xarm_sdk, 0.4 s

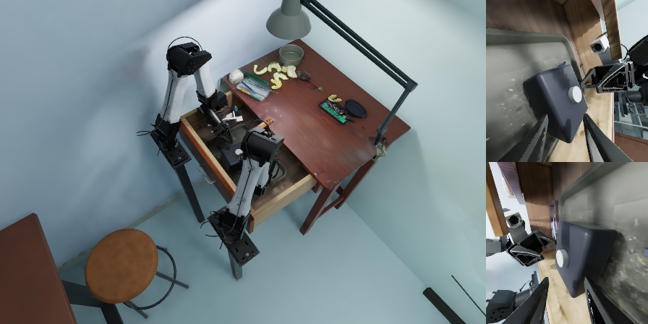R 226 21 -54, 12 88 -46, -5 -45 -89, 52. L 239 134 -55, 10 -86 -51, -38 -51 78, 51. Camera -129 -483 1002, 29 41 -87, 81 -58 -1
right.set_servo_cartesian([226.4, 20.6, -54.1, -117.1, -0.5, -7.6])
right.set_gripper_position(467)
left.set_servo_cartesian([238.6, 134.4, -54.7, 123.1, -21.9, -6.8])
left.set_gripper_position(460)

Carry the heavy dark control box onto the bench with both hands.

right.set_servo_cartesian([228.1, 24.5, -66.5, -117.0, -0.4, -7.4])
right.set_gripper_position(463)
left.set_servo_cartesian([234.3, 133.2, -73.3, 125.0, -20.3, -7.6])
left.set_gripper_position(447)
